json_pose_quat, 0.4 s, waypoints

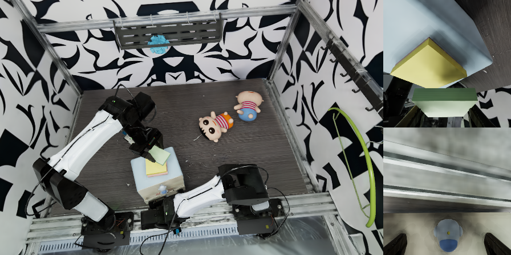R 69 63 42, 59 18 -79, -28 96 1, 87. L 178 75 232, -22 -37 -90, 82 -56 3, 49. Camera -170 -38 909, 55 -3 -83, -8 -100 -2
{"right": {"position": [0.069, 0.063, 0.042], "rotation": [0.320, -0.133, 0.937, 0.049], "gripper": 0.087}, "left": {"position": [0.178, 0.075, 0.232], "rotation": [0.113, 0.864, 0.453, -0.187], "gripper": 0.049}}

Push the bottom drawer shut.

{"right": {"position": [0.079, 0.068, 0.050], "rotation": [0.333, -0.137, 0.932, 0.053]}, "left": {"position": [0.160, 0.087, 0.237], "rotation": [0.112, 0.860, 0.461, -0.187], "gripper": 0.035}}
